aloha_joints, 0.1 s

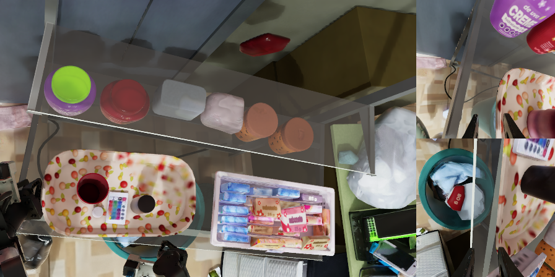R joints 40 89 18 10 20 -63, 239 -66 44, 56 2 -83, 82 12 56, 29. L joints 29 116 31 37 36 -7, 358 278 41, 76 -25 -60, 13 -84 52, 30. Camera 261 245 1071, 26 -35 -90, 10 -92 39
[0.507, 2.018, 0.536, 0.638, 0.635, -0.122, 0.33, 0.692, 1.555, 0.312, 0.171, 0.348, -1.094, 0.31]

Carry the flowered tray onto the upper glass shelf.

[0.508, 2.019, 0.542, 0.623, 0.649, -0.121, 0.33, 0.696, 1.555, 0.319, 0.174, 0.355, -1.090, 0.32]
